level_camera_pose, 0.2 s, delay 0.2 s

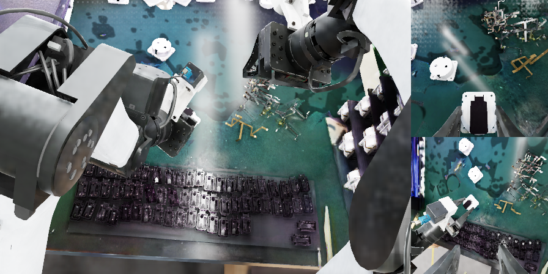R 150 472 381, -35 90 26, 94 34 9, 47. L 46 642 400, 49 64 60, 77 1 -64, 41. Camera 699, 12 86 49, 99 -13 0
R538618345465590526594534509047 L511660350549564560577501436041

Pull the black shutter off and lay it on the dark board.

R532617344452587508584549475046 L508648346571541557558512419031
